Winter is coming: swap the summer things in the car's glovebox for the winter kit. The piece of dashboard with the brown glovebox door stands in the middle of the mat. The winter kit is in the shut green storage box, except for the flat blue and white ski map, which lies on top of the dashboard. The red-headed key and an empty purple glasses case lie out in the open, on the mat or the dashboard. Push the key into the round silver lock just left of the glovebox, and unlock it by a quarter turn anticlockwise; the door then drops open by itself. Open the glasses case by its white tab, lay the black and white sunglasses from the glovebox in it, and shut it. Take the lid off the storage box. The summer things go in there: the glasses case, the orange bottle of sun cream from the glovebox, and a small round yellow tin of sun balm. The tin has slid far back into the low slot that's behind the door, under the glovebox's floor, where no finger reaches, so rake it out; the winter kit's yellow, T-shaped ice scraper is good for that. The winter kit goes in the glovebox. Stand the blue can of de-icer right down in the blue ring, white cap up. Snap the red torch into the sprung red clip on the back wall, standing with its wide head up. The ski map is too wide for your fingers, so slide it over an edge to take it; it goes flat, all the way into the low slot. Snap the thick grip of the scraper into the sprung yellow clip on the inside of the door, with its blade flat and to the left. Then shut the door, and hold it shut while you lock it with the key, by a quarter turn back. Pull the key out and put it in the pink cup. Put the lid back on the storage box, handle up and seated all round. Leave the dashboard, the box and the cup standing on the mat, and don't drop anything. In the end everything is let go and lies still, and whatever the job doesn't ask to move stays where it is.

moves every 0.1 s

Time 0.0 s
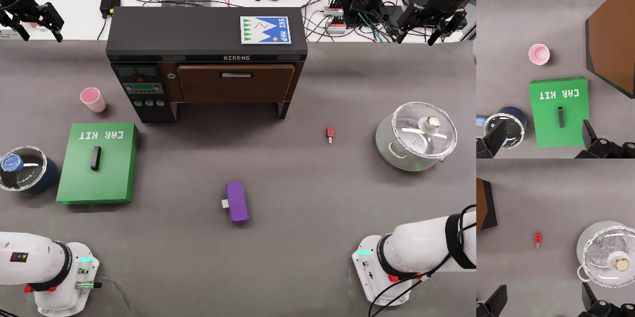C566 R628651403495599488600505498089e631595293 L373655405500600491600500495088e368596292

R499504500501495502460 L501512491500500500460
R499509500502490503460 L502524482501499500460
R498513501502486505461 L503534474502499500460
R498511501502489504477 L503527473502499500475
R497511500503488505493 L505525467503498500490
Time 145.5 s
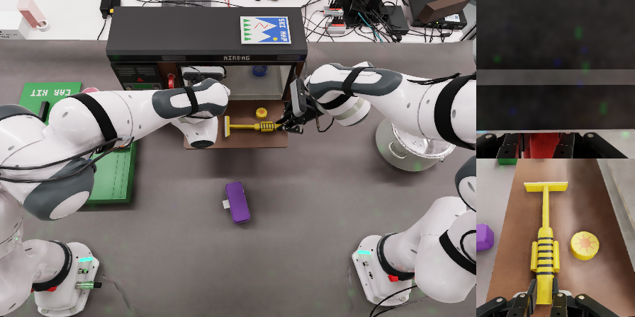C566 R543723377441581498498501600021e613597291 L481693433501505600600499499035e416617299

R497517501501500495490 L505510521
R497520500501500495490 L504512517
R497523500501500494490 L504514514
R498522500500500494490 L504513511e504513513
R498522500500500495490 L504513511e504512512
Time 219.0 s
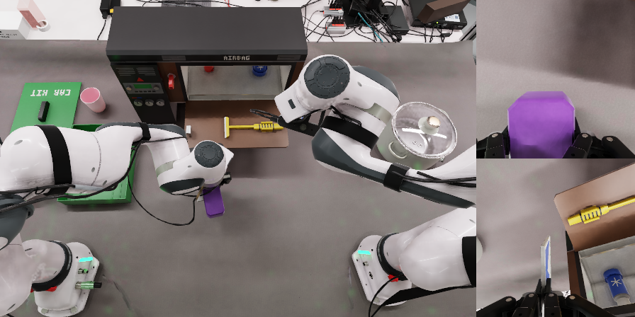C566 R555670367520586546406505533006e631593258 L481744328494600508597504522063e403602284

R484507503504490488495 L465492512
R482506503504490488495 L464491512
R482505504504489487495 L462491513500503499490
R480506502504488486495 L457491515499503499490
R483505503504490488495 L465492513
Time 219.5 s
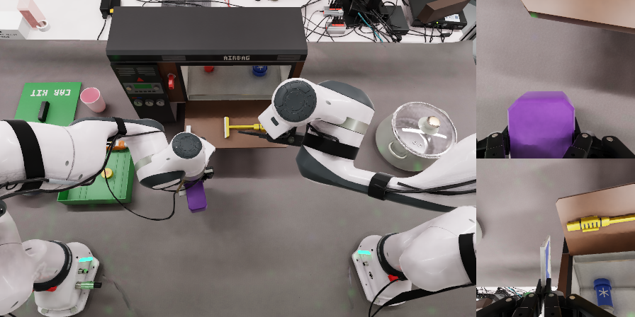C566 R548673365526582551404517521006e627592262 L467742332493599507598506521063e395598283

R482505503504490488495 L464492514
R481505504505489487495 L463492513499502499490
R479505503505487486495 L459492514
R482505504504489489495 L467492512
R481505504504489489495 L465492513
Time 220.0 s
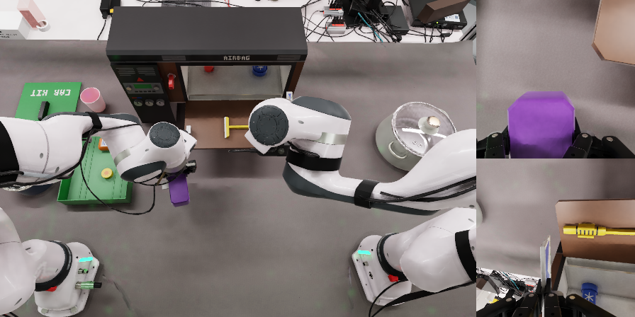C566 R542675362529578556404527511006e623592266 L454741337491599506598507520063e388595281

R481504505505489488495 L464491514499502498490
R478504504505487486495 L459491515499503498490
R481503504504490488495 L467492513499502498490
R480504504504489488495 L465492513
R479503505504488488495 L464492514499502498490
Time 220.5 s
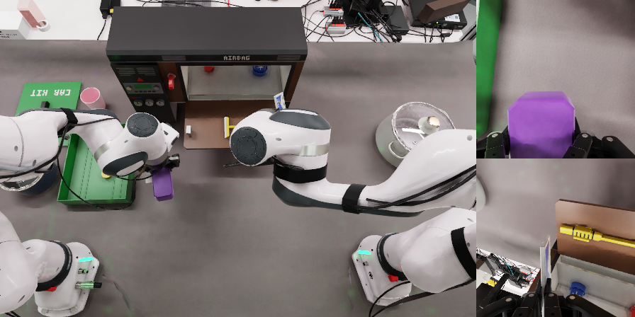C566 R536677361531572562408539501006e619593270 L440739341491599505598508520063e381594279

R477503505505487487495 L459493515499503498490
R481503505504490489495 L467493513499503498490
R480503504504489488495 L465493513
R478503505504488487495 L463493514499502499490
R475503505505487486495 L458493516
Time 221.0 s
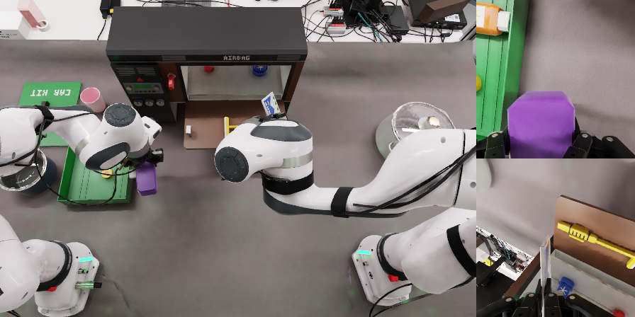C566 R529678360533566568415552490006e613594275 L425738346491600502598509519063e375592277

R479503505504490489495 L466493513
R478504505504489489495 L464493513500503498490
R476504506504488488495 L462493512500504498490
R474504506504487487495 L457493513499504498490
R478504505504489489495 L465493511500503498490
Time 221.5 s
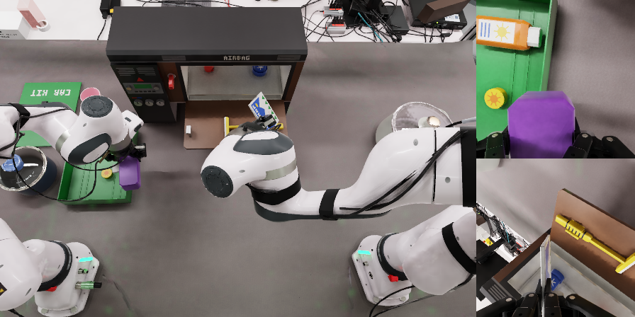C566 R522680359532560573425563482006e608596279 L410738350491600501598509517063e370592276

R476506506504489489495 L463493511500503498490
R474507508504488488495 L462494511500503498490
R471509508504487487495 L457494513500504497490
R476508508504489489495 L465495511501503497490
R475509508504489489495 L463495510501503497490
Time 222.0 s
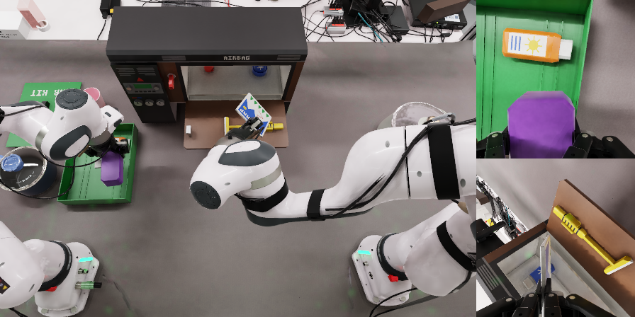C566 R515683359530554578436572475006e602598284 L396737353492600499599508515063e365592274

R473508508505488489495 L462496510502504497490
R470508508506486488495 L457496511503505496490
R475507507505488490495 L465496510503504496490
R474508507505488490495 L464496509503504496490
R473507507506487490495 L462497508503504495490
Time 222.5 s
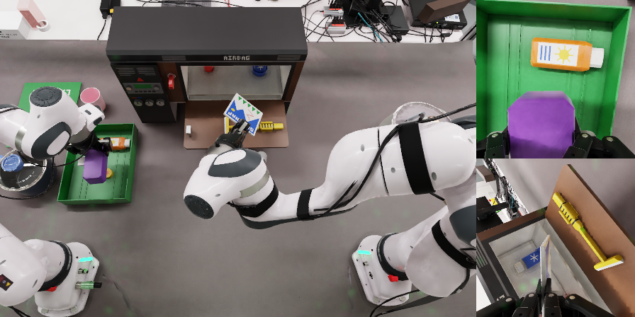C566 R507686361526548584448580470006e597601287 L382738355494600500599506512063e361592273

R470507508506486488495 L457498509504505495490
R475506507505488490495 L465497508504504496490
R470509508506486488495 L468507507504504496490
R464510510507483486495 L471516506504505496490
R470508508506486488495 L479515506504504497490
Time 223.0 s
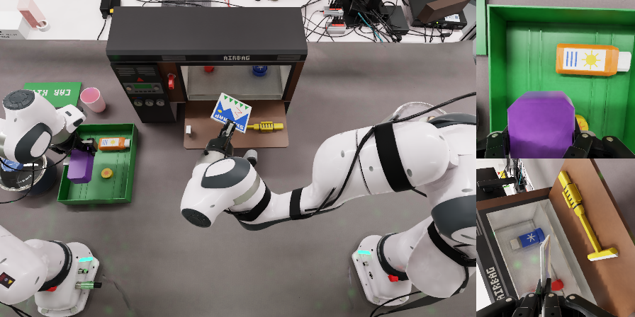C566 R499688362519541589464588467006e592605290 L369740356499600503600501507063e358592273

R467511508505484487495 L485525506502502498490
R463510510506482485495 L491533507
R458511511506479483495 L494541509
R454514512505477482495 L493547510
R460523514503480485495 L490541511500501505490
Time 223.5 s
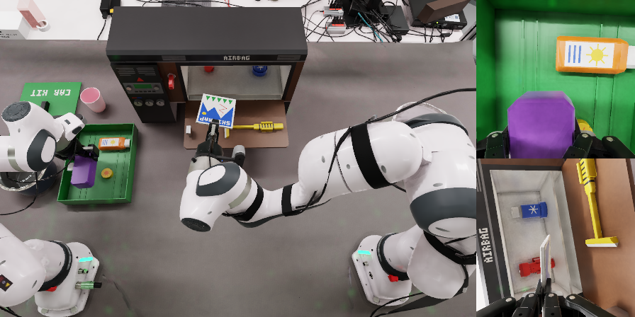C566 R489691364509534594486593467006e587609293 L370748355505600504600495507063e362593280

R468529515501484489495 L487533511501501506490
R475530515500488492495 L488523514501501505490
R481522511500491495495 L490513516502501504490
R484519508500493497495 L490508515502501503490
R487517507500494498495 L489506514502500502490
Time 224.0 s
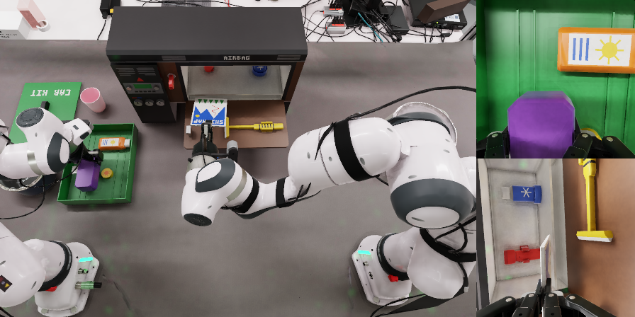C566 R483701369502535594498594465006e583613297 L369757355501600503600499506063e372596291

R488516506500494499495 L489506513
R489515507500494499495 L489507513
R489514506500495499495 L489508513502500502490
R490513506500495499495 L489508513502500503490
R490513506500495500495 L489509512502500503490
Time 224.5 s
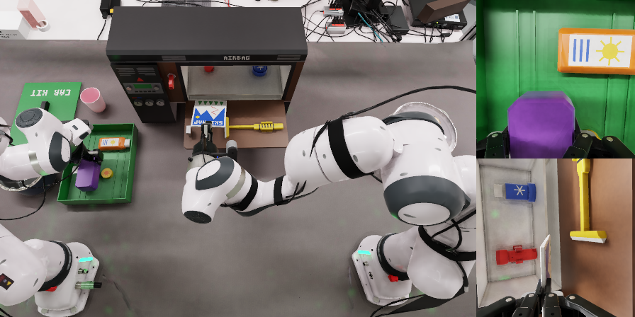C566 R483705371502536593499593464006e581615298 L369757355502600503600498506063e373596292

R490513506500495500495 L489508512502500503490
R490512505500495500495 L489508512501500503490
R490510504501495500495 L489507512
R490507503501495500495 L489506512
R490505502501495500495 L490506512
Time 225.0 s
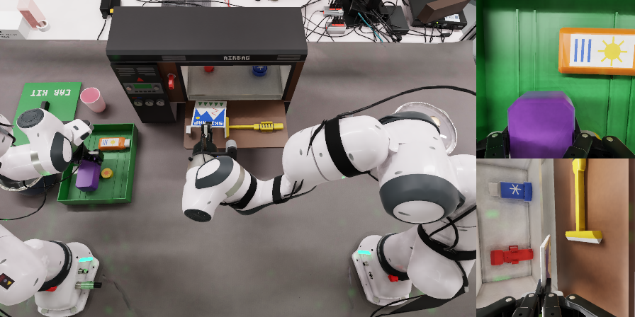C566 R482707371502537593500593463006e581616299 L369758355501600503600499506063e374596293

R490504502501495500495 L490505512
R491504502501495500495 L491505510
R491504502501495500495 L493505507
R493505502501496500495 L496503504
R496504501
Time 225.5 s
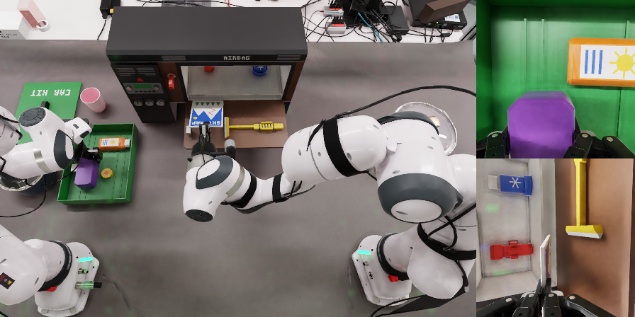C566 R480708372499536593501593464006e580617300 L366760358499600504600501506063e376598296

R498502500
L502498499
L502497499
L502497499e493498496
L502497498
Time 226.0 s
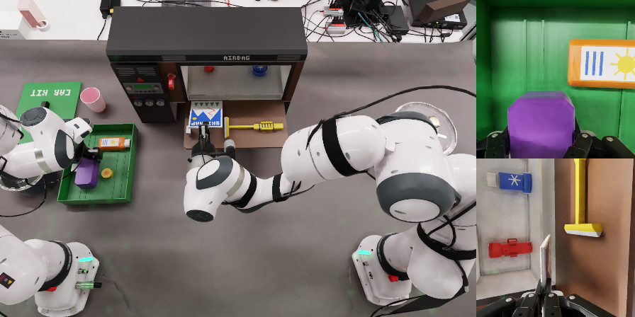C566 R480709372498536593502593464006e580617300 L366760358499600504600501506063e376598297

L501497498
L501497498
L502496498
L503496498
L503497498
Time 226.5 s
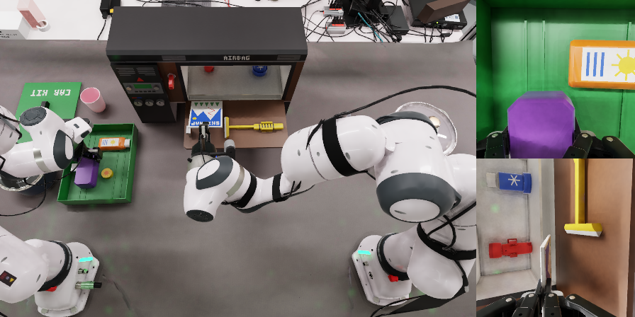C566 R480709372498536593501593464006e580617300 L366760359499600504600501506063e375598297

L502497497
L501498497
L501499497
hold
hold
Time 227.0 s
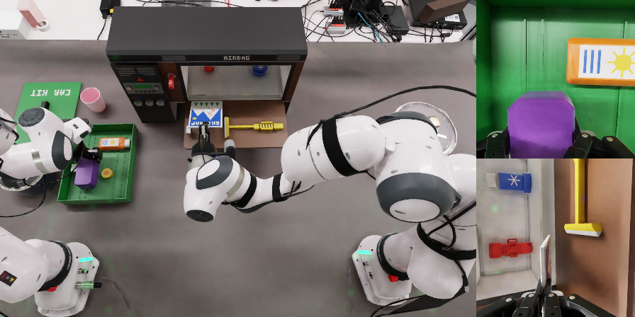C566 R480709372498536593501593464006e580617300 L366759358499600504600500506063e374597296

hold
hold
hold
L500501501500500500514
L499501501500500500513
L499501501500500500513
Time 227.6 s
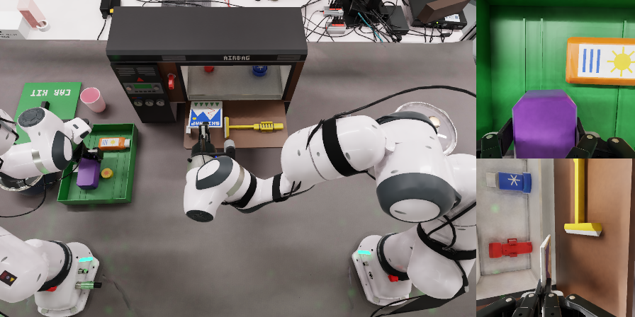C566 R480709372498536593501593464006e580617300 L367759358500600504600500506073e374597296

L499501501500500500505
hold
hold
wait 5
R501503505 L499491503
R500505511 L499482504
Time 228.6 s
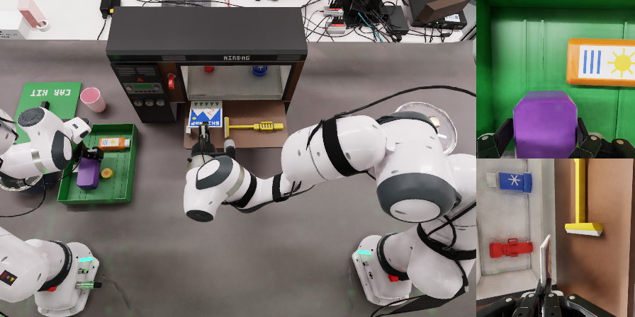C566 R480708372498536593501593464006e580617300 L366759358500600504600500506076e374597296

R499507516 L500473504
R498510520 L503467502
R496512521 L506463501
R494513522 L507462501
R492513522 L513460503500500498500
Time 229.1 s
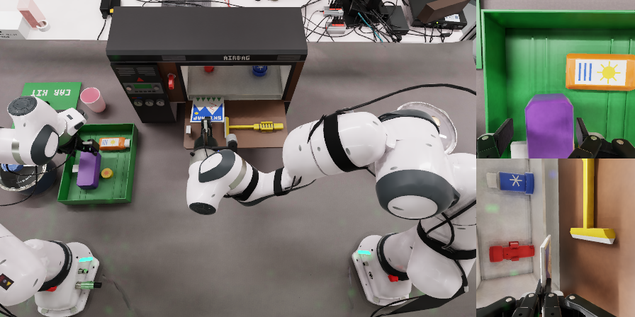C566 R481709378498535594501594465006e581617301 L366748361499600505600501505076e366594285

R491513521 L519458506501500499500
R491513518 L518463506
R491513518 L521464507501500500500
R491512517 L522465508501501501500
R491512517 L521467508501501502500
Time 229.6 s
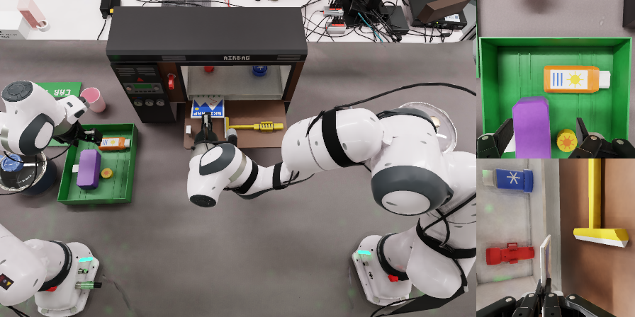C566 R481710382498535594500594465006e580619303 L374736365502600508600498503076e359592274

R491511514 L514475505
R491511513 L511479504500500503500
R491510512 L508483503500500503500
R491510512 L508484502
R492510512 L507485502500500503500
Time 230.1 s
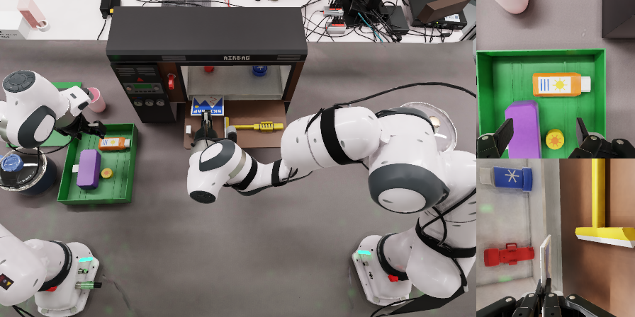C566 R481710385498535594500594465006e580620304 L381727368502600510600498501076e357592269

R492510511 L506487501
R492510511 L505488500
R492509510 L504490500
R492509510 L504490500500500503500
R492509510 L505490500
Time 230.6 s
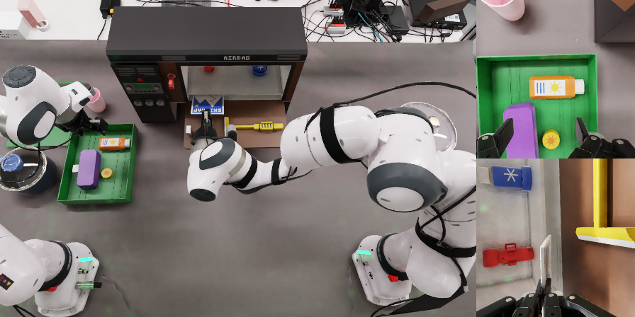C566 R481711386498535594499594465006e580620305 L383724370502599511600498500076e357592268

R492509510 L504492499
R492509509 L502494498
R492508508 L501496497
R492508508 L500497497499499502500
R492508507 L500498497499499502500
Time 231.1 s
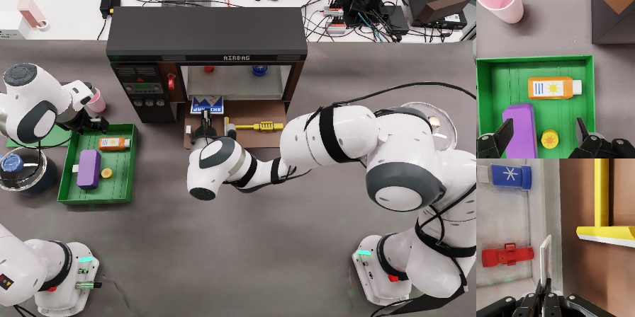C566 R480711387498535594500594465006e579621305 L384722370501599511600499500076e356592267

R493508507 L500498497
R495507504 L499498498
R497504502 L498499499
hold
hold
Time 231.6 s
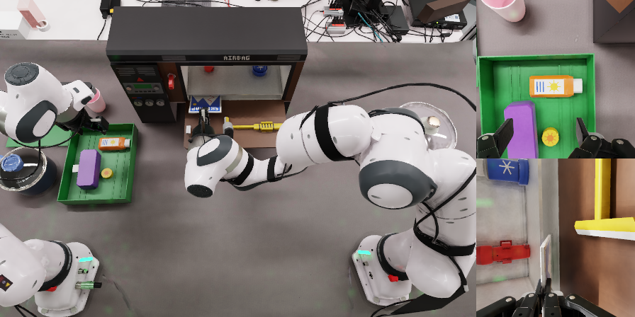C566 R479713389498536593501593464006e578623306 L384722369500599511600500501076e356592266

R501499498
R501499498
R501499498
R501499498
R501499498
R501499498
R501499498
R502499498
R502499498
R502499498
R502499498
R502499499
R503499499
R503499499
R503499499
R503499499
R502499499
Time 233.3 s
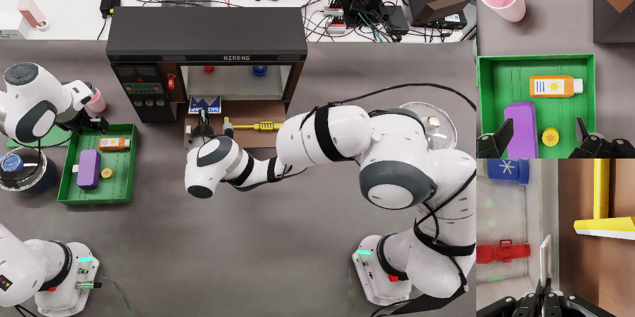C566 R479713389498536593502593464006e578623306 L384722369500599511600500501076e355592266

R502499500
hold
hold
hold
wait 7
R500500500500500501529 L500500501500500500460
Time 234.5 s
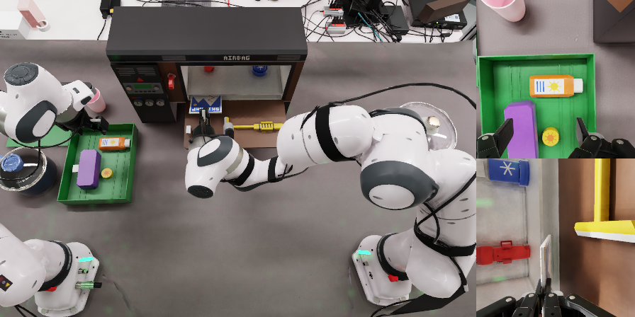C566 R479713389498536593501593464006e578623306 L384722369500599510600500501075e355592266

R500500500500500501529 L500500501500500500460
R500500500500500501529 L500500501500500500460
R500501500500500500516 L500500501500500500476
L500500501500499500491
hold
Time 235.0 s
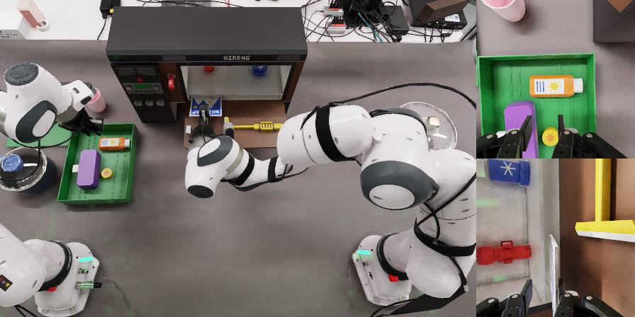C566 R479713389498536593501593464034e579623306 L384722369500599510600500501034e355592266

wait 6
R499505507492501502500
R500511515484502504500
R499513523478503505500
R499511530476502505500
R497507517480501503500
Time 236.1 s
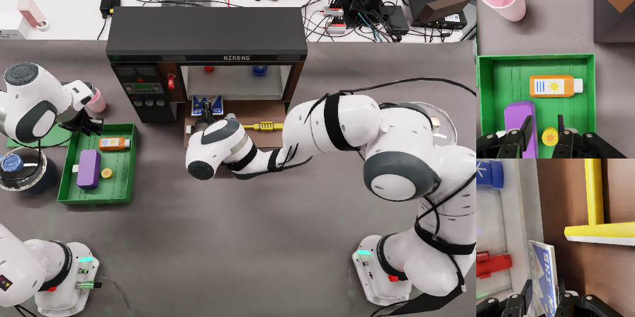C566 R481718392499552585495585448034e581623309 L384722369500599510600500501033e355592266

R496505502485500502500
R494503487491500501500 L515497503504500502500
R493501479495499499500 L529493505508499503500
R495499477497499499500 L541490506511499504500
R499498483 L534493503509500504500
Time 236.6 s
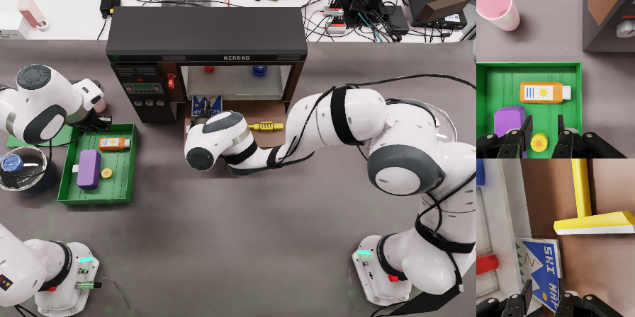C566 R479719390497563577491577437034e583622311 L393719371498598518600501503033e358592266

R503491480 L532492502509500503500
R505484475 L531490503510500503500
R506479469 L534487505512500504500
R506480473 L528490503510500503500
R512479471502501500500 L530488503510501503500
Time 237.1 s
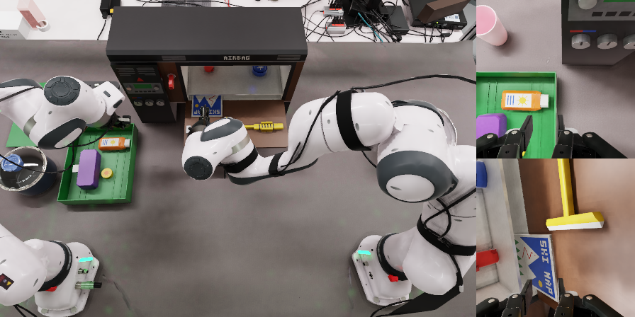C566 R478715381497564577492576436034e585618307 L407715372495595530600504505033e361591264

R517479469503502503500 L531486506511501503500
R521478466503503505500 L536482508513501503500
R520481472503503505500 L529485507511501502500
R524483470504503507500 L532486508511501502500
R529487467504504510500 L533487509511501502500
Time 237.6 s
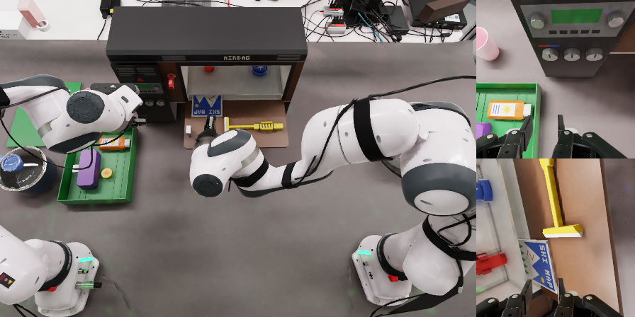C566 R484710370495561579483577439034e590610300 L420709373493590543600506505033e364591263

R532489463504504513500 L539487510513501502500
R526489469504502511500 L533491510510502502500
R525491469504502510500 L535493510510502502500
R524494468505502511500 L536494512511502502500
R524499464504502512500 L541493513513501502500
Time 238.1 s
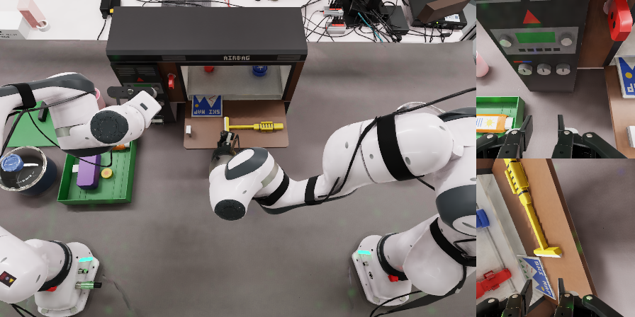C566 R493709359493560580469575441034e596603292 L432705373493584555600505504033e368591263

R518499470504501510500 L535495511510501502500
R518500470504501510500 L537496511511501502500
R517501469504502511500 L538496512512501502500
R518504465504502512500 L542496513514501501500
R514502471504501510500 L536497511511501501500
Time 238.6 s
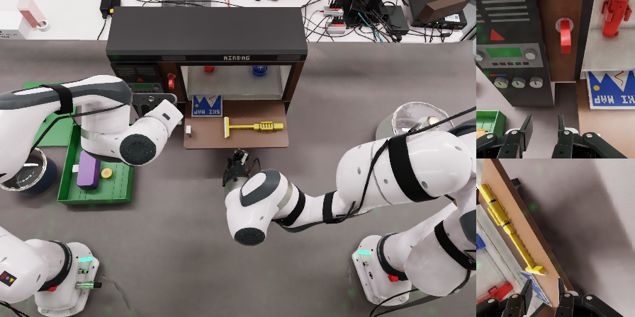C566 R503715345490558581454569444034e601599285 L448702375494573568600504504033e375592268

R516505474504501510500 L539499511512501501500
R518507478504502511500 L542500512513501501500
R521512477504503512500 L547500512515501500500
R516508482504502510500 L541501509512501500500
R516511487504502510500 L543503509512501500500
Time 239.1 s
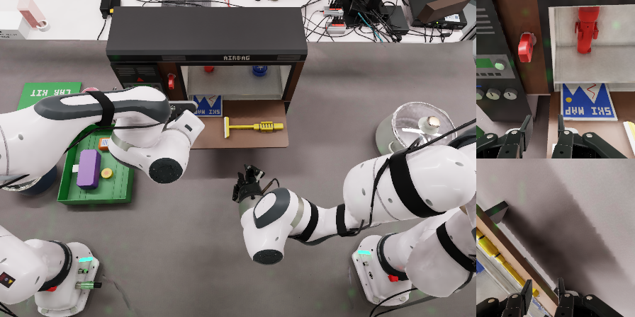C566 R512723336489557581442562448034e602598282 L463701376496562579600502504033e382593276

R517514492504502512500 L544504511513501500500
R520520495504503514500 L548504511515502500500
R516516496504502511500 L542505509513502500500
R517519500504502511500 L535513509511501500500
R516522504504502513500 L528519510510501500500
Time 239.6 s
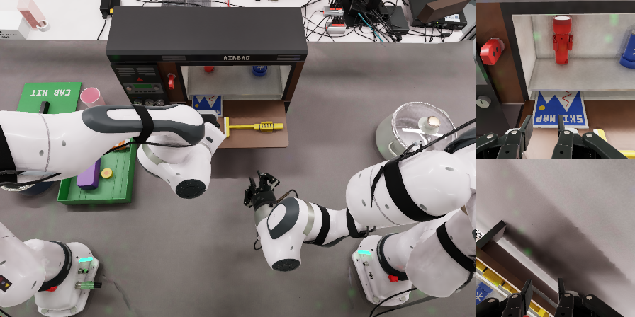C566 R523730334486554583429554454034e602598282 L476703377497550587600500503033e391597284

R519528506504502514500 L524523511509501500500
R513526505503501511500 L519520510508501500500
R513522512504501512500e486511522 L514522509506501501500
R512517519505500514500 L509524509505501501500
R517516527506500517500 L506526508505501501500
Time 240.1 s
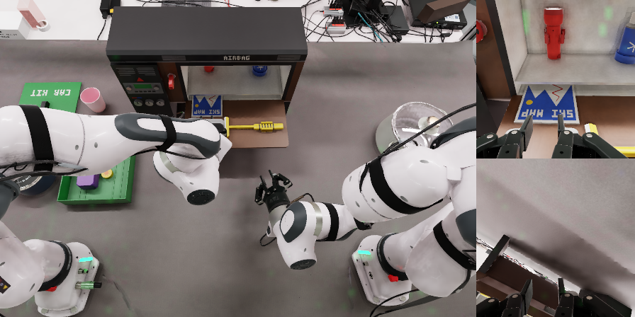C566 R533738339482547586419543460034e599600286 L481712379498545589600499503033e398602291

R511513521504499512500 L504520508504501501500
R509507526504498510500 L504517507504501502500
R503500530504497510500 L504513507504501502500
R502496534505497510500 L504511507504501502500
R502498534504497508500 L504510506504501501500
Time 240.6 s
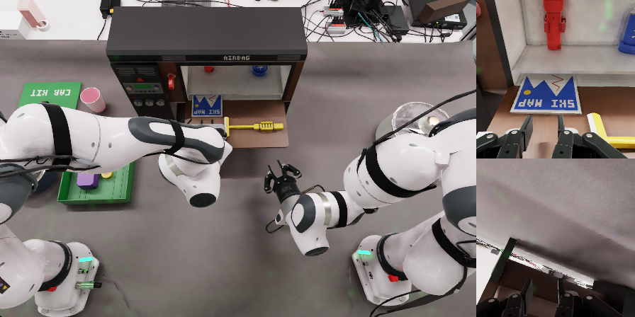C566 R540740348478541589414534463034e599602291 L481719379498544590600499503033e402605295

R499499529503497505500 L504509506504501501500
R495501524502496503500 L504507506504501502500
R491502515502496502500 L504504506504501502500
R489503512501496502500 L504503505503502502500
R488504511500496502500 L503503505503502501500
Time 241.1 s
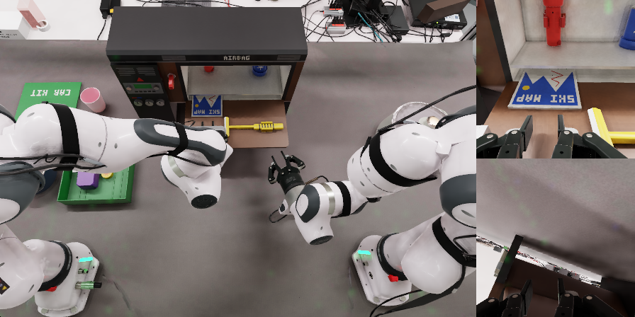C566 R544739357477538590413533464034e601602294 L481721380497544590600499503033e403606296

R488504511500497502500 L503503505503502501500
R488504512500497501500 L503503505503501501500
R487505512500497501500 L503504505503501502500
R486505513500496501500 L503504505503502502500
R486506513499496501500 L503503505503502502500
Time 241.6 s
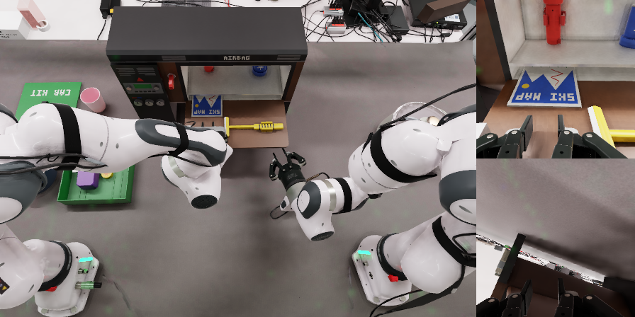C566 R545739360477537590413533464034e601602295 L481722380497544590600499503033e404607297

R485506510499497501500 L502502505503502502500
R485505507499497501500 L503501505504501501500
R483505505500497501500 L503500505504501501500
R484505504500496501500 L503500505504501501500
R484505504500496501500 L503501504503501501500
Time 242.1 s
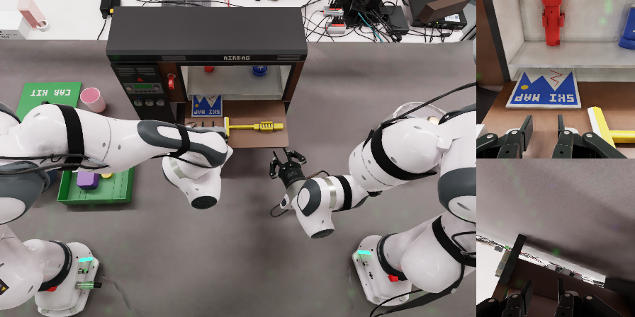C566 R546739362477538590413533464034e601602296 L481723380498542591600499503033e404607297

R484505504500496501500 L502501503
R487505504
R491504503
R495502501
R498500499
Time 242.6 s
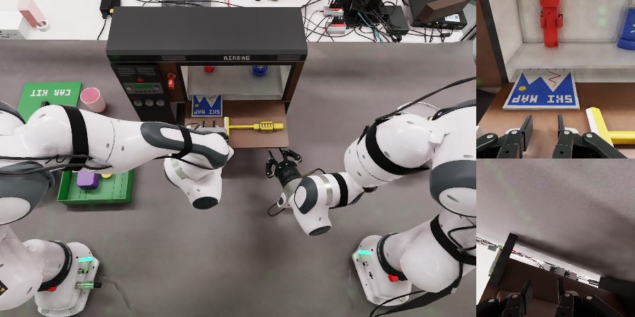C566 R542741363474538589413532461034e600604299 L482723381498540591600500502033e406608297

R499498498
R500497498
R501496499
R502497500
R502497500
R502497500
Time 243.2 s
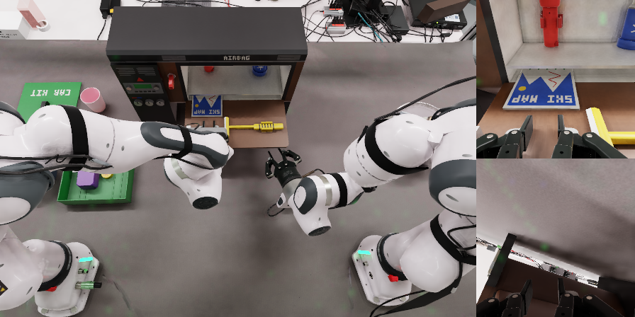C566 R541741363474538589414532461034e600604299 L482723381498540591600500502033e406608297

R502497499
R502497499
R502498499
R502498499
R502498499
R501498499
R501497499
R500497500
R500497500
R500497500
hold
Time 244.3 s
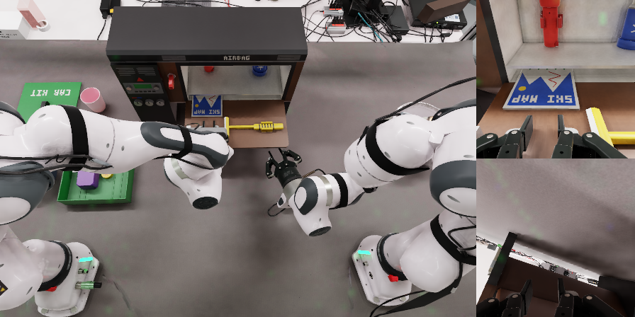C566 R541741363474537589414532461034e600604299 L482723381498540591600500502033e406608297

hold
hold
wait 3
L499500503
L499501508
L499501512
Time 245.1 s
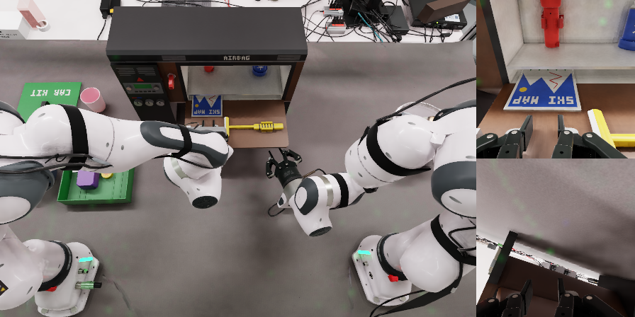C566 R541740363474537589414532461034e600603298 L481723382498540592600500502033e405608297

L500502515
L501503517
L503503518
L502504517
L501505518
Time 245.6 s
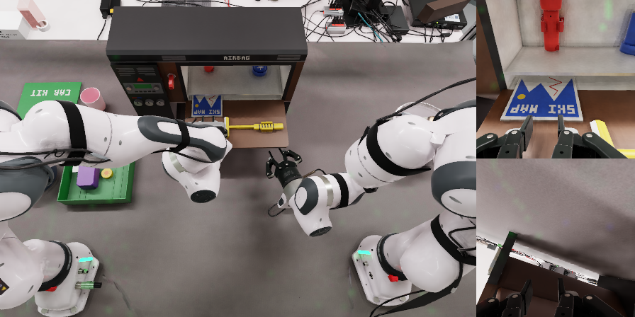C566 R541740363474537589414532461034e600603298 L481722386499540592600499502033e405608298

L500507518
L499508519
L499509519
L501511518
L502512517498500502500
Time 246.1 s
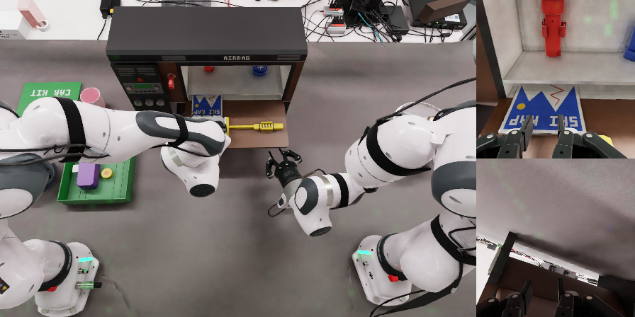C566 R541740363474538589414532461034e600603298 L481721390499539592600498502033e404608299

L503512516498500503500
L503512517498500503500
L503512517498500503500
L503512517
L504512516
